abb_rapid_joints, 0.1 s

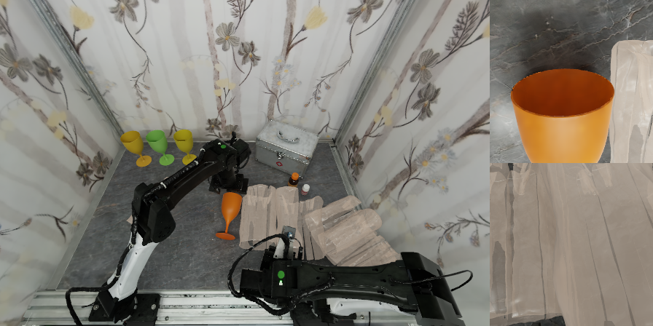R joints 83 65 38 -63 50 98, 144 -176 121, 75 -13 -65, -23 -97 -7, 36. L joints -41 137 134 -82 5 -33, 351 -15 115, 0 -9 -100, -15 -98 9, 93. Camera -55 -62 797, 63 -1 -78, -1 -100 0
T_ROB_R: MoveAbsJ [82.5,64.9,37.7,-63.3,50.1,98.3], vmax, fine, tool0;
T_ROB_R: g_MoveTo 35.8;
T_ROB_L: MoveAbsJ [-41.4,136.6,133.9,-82.3,4.9,-33.2], vmax, fine, tool0;
T_ROB_L: g_MoveTo 93.0;

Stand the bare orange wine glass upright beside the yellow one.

T_ROB_R: MoveAbsJ [89.7,67.4,50.3,-77.2,40.6,103.0], vmax, fine, tool0;
T_ROB_R: g_MoveTo 36.1;
T_ROB_L: MoveAbsJ [-41.7,144.1,135.4,-85.7,5.0,-33.4], vmax, fine, tool0;
T_ROB_L: g_MoveTo 93.4;
